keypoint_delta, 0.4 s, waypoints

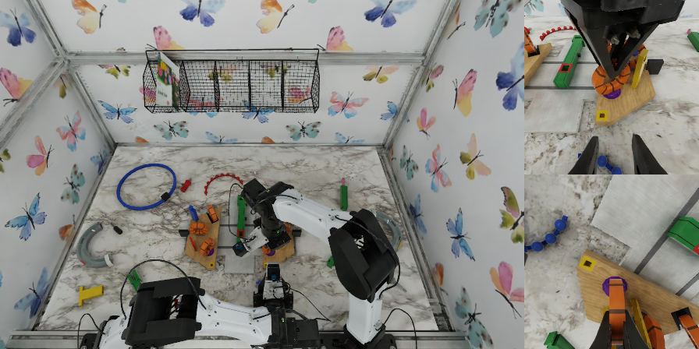R 26 801 384, -1 100 1, -50 -2 86, 12. L 30 813 287, 1 40 92, 100 -1 -1, 33. Camera 883, 0 78 63, 100 0 0

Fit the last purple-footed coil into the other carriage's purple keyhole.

R503486499492500512504500492 L501499500504500500495500501
